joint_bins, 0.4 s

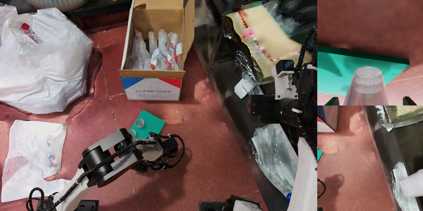R joints -13 76 99 -83 -6 -12, 272 -324 466, 50 -1 -87, 1 -100 1, 94. L joints -57 135 71 -44 -21 44, 210 65 41, 14 44 -89, -97 26 -2, 62. Camera 17 -36 1055, 39 1 -92, 1 -100 0

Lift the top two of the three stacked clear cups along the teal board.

128 128 128 128 128 128 255 148 99 94 166 164 168 168
